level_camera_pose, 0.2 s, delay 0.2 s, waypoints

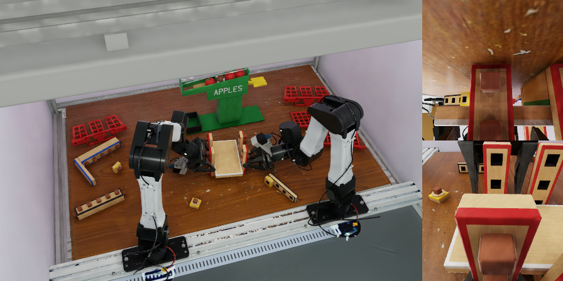R 138 1110 910, -96 27 -10, -11 -1 99, 31. L 14 1103 897, 71 70 7, -10 0 100, 59. Camera 1164, 1 74 67, 100 -1 0
R534778477404527490489499599031 L503776474571570507490500600059

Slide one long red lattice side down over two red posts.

R535778477404528490489499599000 L491767476571570507489501599061
